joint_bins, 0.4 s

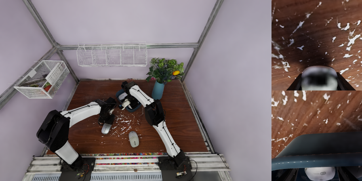R joints 34 146 137 -80 -1 -94, 411 -26 38, 1 1 -100, 79 61 1, 66. L joints -31 101 65 -55 -1 -18, 259 149 34, -3 2 -100, -23 -97 -1, 55. Camera -46 -59 798, 63 0 -78, -1 -100 0

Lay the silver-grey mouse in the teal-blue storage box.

130 110 132 121 131 190 240 127 123 143 109 127 207 103
